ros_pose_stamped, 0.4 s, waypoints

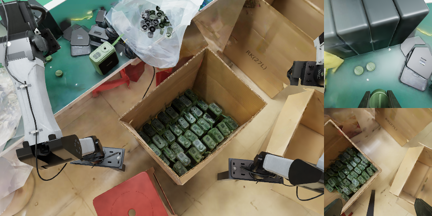R 267 -362 876, 47 -2 -88, 0 -100 2, 92. L 290 463 884, 50 39 -77, 63 -78 2, 23. Camera -99 47 1487, 34 3 -94, 9 -100 0
right_pose: {position: {x: 0.2671, y: -0.3617, z: 0.8761}, orientation: {x: 0.970, y: 0.004, z: 0.243, w: 0.010}}
right_gripper: {position: 0.0922}
left_pose: {position: {x: 0.2898, y: 0.4633, z: 0.8840}, orientation: {x: -0.887, y: -0.315, z: -0.321, w: 0.103}}
left_gripper: {position: 0.0227}

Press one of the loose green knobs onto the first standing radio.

right_pose: {position: {x: 0.2672, y: -0.3617, z: 0.8763}, orientation: {x: 0.970, y: 0.004, z: 0.243, w: 0.010}}
left_pose: {position: {x: 0.3249, y: 0.3047, z: 0.9065}, orientation: {x: -0.929, y: -0.104, z: -0.355, w: 0.017}}
left_gripper: {position: 0.0000}
